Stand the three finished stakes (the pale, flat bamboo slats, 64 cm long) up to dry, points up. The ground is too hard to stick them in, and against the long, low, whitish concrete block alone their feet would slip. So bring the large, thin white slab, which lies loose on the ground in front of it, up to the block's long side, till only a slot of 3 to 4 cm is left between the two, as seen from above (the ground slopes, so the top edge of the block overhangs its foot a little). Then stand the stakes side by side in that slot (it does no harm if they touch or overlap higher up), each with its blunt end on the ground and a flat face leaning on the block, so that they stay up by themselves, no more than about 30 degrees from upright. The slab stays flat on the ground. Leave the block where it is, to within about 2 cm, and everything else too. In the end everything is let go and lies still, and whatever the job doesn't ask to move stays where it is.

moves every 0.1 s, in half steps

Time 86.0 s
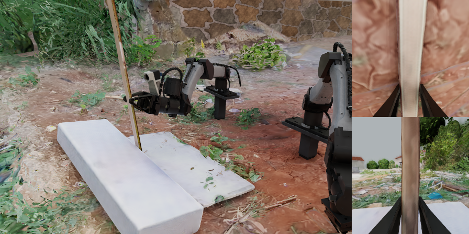C519 R460567489424471442439502579033 L608635409525597499504498400039

R477522482522502480490
R480520485521502481490
R481518487519502482490
R484514487517502483490
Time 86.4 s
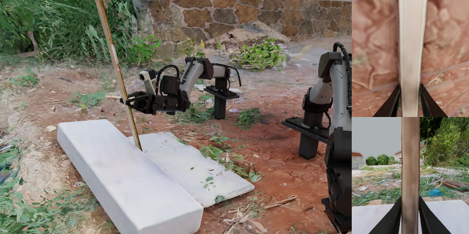C519 R457568487423478441439502579033 L608635409525597499504498400039

R488514489515502487490
R493510493512502489490
R498508497510502493490
R500508497509502496490
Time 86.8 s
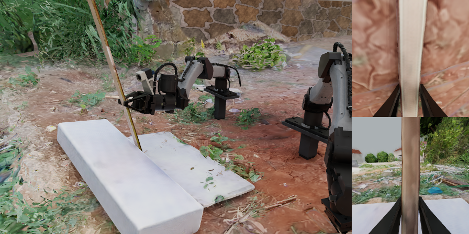C519 R456569486422482440439502579033 L608635409525597499504498400039

R500506497509502496490
R500508497509502496490
R500508497509502496490
R500506497509502496490
R500500497507502495490 L501492502
R500494497505502497490 L501484502
R502484499502502499514 L501458502500498497490
R502474499500502500505 L501434502
R510474503500502500525 L501404502497500492490
R518450512489502505517 L498376497495504489490
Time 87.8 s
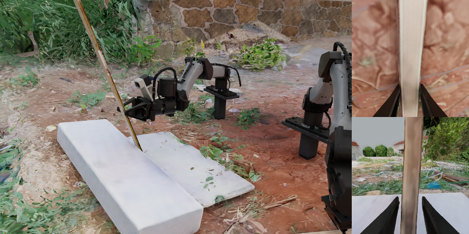C519 R456579486421493439439497579052 L609634412526596503504502400039

R518424512482500510512 L495378486489504491490
R538382522473500514505 L488374479479512488490
R533338516462500519500 L486402480480512489490
R527316510459500521500 L487424485484510491490
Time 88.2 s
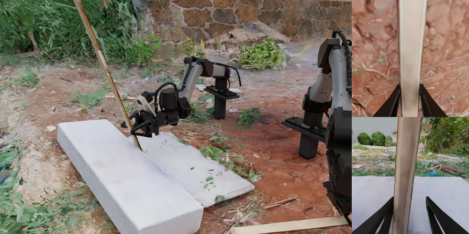C519 R458594491421504439439492579062 L609624412529596499502499400039

R517292496453500523500 L490440482487506495490
R515296494454500522500 L493446483488504496490
R515306494459500521500 L493446483488504496490
R517316496461500520500 L493444480488504496490
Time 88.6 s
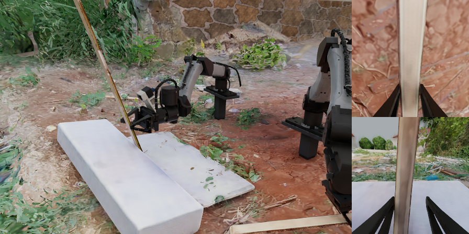C519 R458587491420498439440494580062 L608622412530595498500497400039

R517330496462500519500 L496448481489502498490
R517356496467500516500 L494460485492502499490
R532404514476500512500 L488454489487510495490
R542456539487500506500 L481452494483520493490
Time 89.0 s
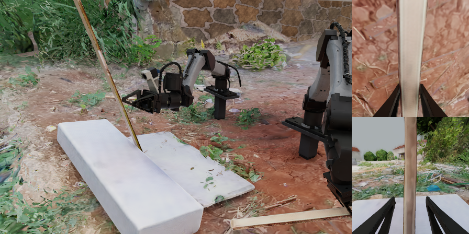C519 R461568491421484441440502580062 L607615410532594492497492400039

R552502561497502500500 L476446497477526492490
R544520559 L478454493475526493490
R528522568499502496500 L478460486475524493490
R512520577500504493500 L478464486475524493490
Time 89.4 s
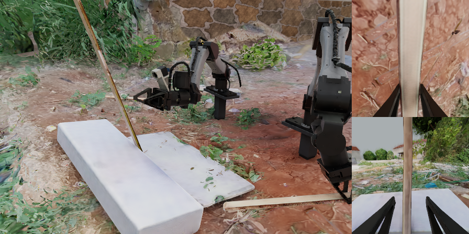C519 R469571500421487440440501580062 L603606411534591478483483403039

R503520588502504489500 L475464488475524493490
R491514592499504488500 L470460489473524492490
R483516595500504486500 L467456484471524493490
R476524598500506486500 L467454484471524493490
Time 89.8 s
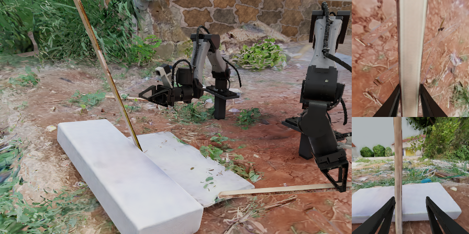C519 R470572514419492442442501581062 L599600413534587465470475408039

R478526574501504487500 L476466483477518494490
R482528569501502487500 L474466484477518494490
R487532572504500485500 L470464485475518496490
R486538585505500482500 L463458492474522494490
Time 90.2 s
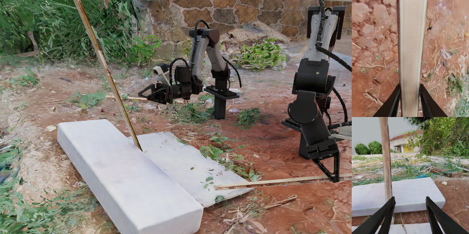C519 R469575526417498444444502583062 L595594414532583454459469414039

R485528569502500486500 L468462489478518496490
R484528568502500486500 L465458485476518497490
R487534572503500483500 L464458486473518497490
R489542586506500481500 L459456494472520495490
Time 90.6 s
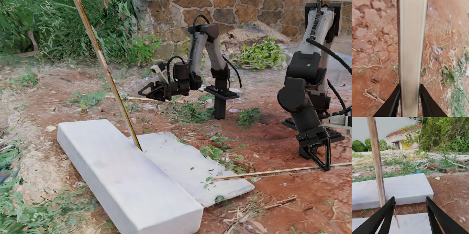C519 R467576538416504446446504584062 L590588415529578445449464422039

R488534570504500485500 L463462492476516497490
R488536570504500485500 L459456490474518498490
R492542572505500482500 L457454491473518497490
R494546585508500480500 L453450496471520496490
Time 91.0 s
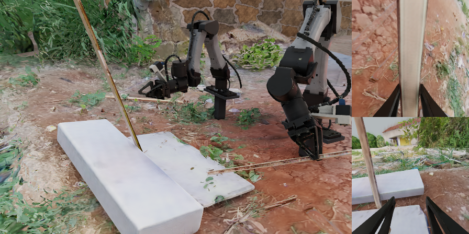C519 R466579548415509447447504585062 L585583417526573437441460430039

R492538569505500482500 L458458493474516498490
R491538570505500482500 L455456492473516500490
R494548572508498480500 L452454494472518498490
R496558586510498476500 L447448501471520496490
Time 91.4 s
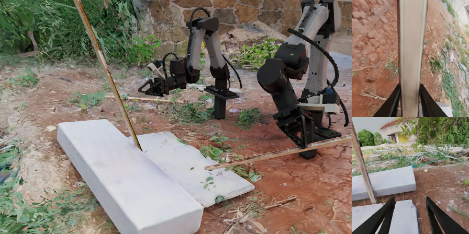C519 R464579559415513449449506586062 L579578419521567428433457440039

R495552569509500479500 L453454496473516500490
R497550568508500480500 L451450496472516502490
R499554572508498477500 L450450498471516501490
R502560587510498473500 L442446504470520499490
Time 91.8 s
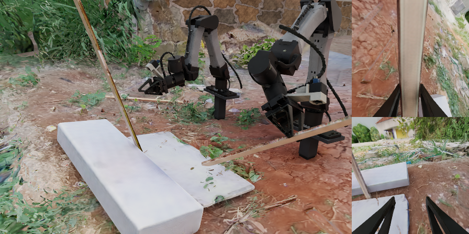C519 R462583573415520451451506587062 L571571423514559420424454454039

R499552572508500477500 L448452502474516501490
R502552569508498477500 L446450503473516504490
R503556571510498476500 L445448505472516502490
R507564583510498473500 L439446511470520502490
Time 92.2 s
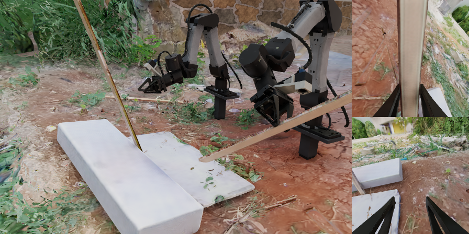C519 R461584582416525453453508588062 L565567426508552415419454464039

R503556571510498476500 L446452506473516504490
R508556567510496476500 L445450509473516504490
R511558571512496475500 L441446510472516505490
R511562582512496475500 L434442517471520503490
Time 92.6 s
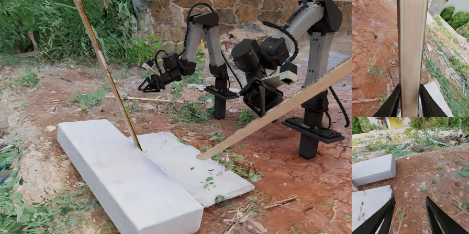C519 R459587596416532457457508590062 L556561430499544410413455479039

R509558569510498476500 L443450513475516506490
R513560564510494476500 L442450514476516507490
R515560567510494473500 L441448517473516507490
R515562580510494473500 L433446523470520506490
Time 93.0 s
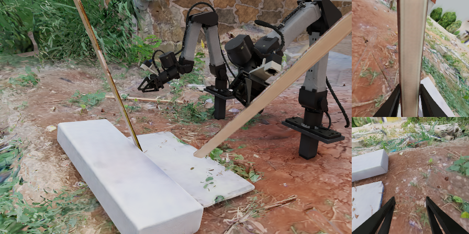C519 R457590608417538460459508591062 L548556435491536407410457492039

R515556567509496474500 L442452519476518507490
R519560562508494473500 L441452520477518509490
R520560564508494473500 L437450522474518508490
R517560576507494471500 L429448531472522510490
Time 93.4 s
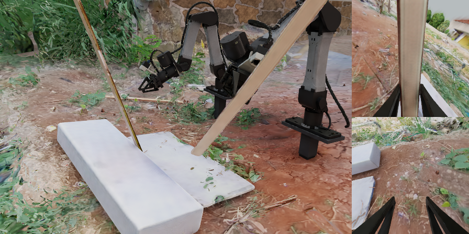C519 R456594619419545462461507592062 L541552439483529406409459504039

R515552563504496475500 L438456524477518509490
R513546557506494477500 L437462525479518508490
R512546560506494477500 L433466527477520506490
R509548572504494475500 L423466532475522506490
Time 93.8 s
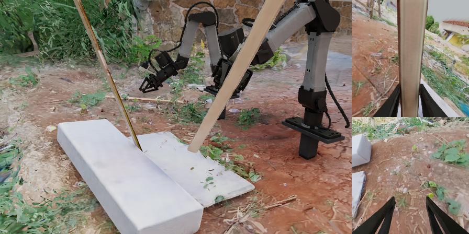C519 R455597632421552466464505593062 L532546446473520406409462518039

R511544561503496476500 L431474527480520507490
R516552557502494474500 L430474529480522507490
R521560558501494470500 L429468531479522508490
R519566569500494468500 L420464539476526507490
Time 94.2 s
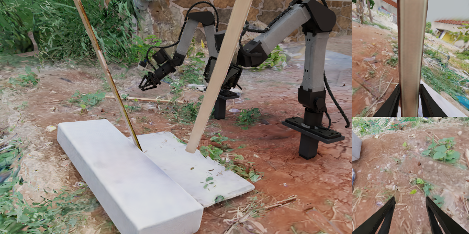C519 R453598645423556470466503594062 L525545451465514407410469530039

R520566557498496470500 L428470533480524509490
R524570552497494468500 L425466536480526509490
R528572554497494468500 L422460538479528512490
R524572566497494468500 L412458545476532512490
